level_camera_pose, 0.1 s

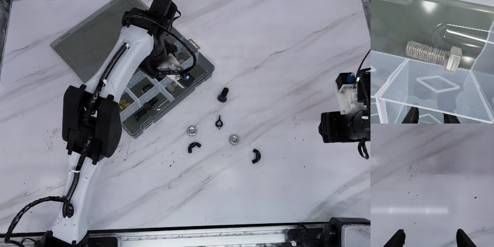R 349 774 255, -1 97 25, 100 0 6, 59. L -73 857 460, 5 99 12, -62 12 -77, 31. Camera 901, 0 94 33, 100 0 0
R587694314499597525600500506059 L482714365505599512438512423031

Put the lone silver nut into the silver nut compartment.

R587694314499597525600500506060 L482705364505599513438514423030
